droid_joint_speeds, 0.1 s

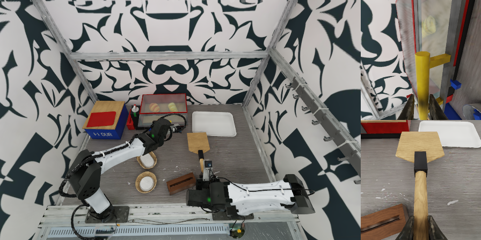R joints 86 55 37 -64 52 82, 142 -168 136, 79 3 -61, 2 -100 -2, 19. L joints -44 98 71 -5 -41 69, 415 53 203, 91 2 -41, -42 2 -91, 21. Camera -120 -47 884, 63 -1 -78, -2 -100 0

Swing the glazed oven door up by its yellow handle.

[-0.02, -0.07, -0.01, 0.04, -0.01, -0.07, 1.00, 0.04, 0.05, 0.42, -0.44, 0.14, -0.03, 0.77]
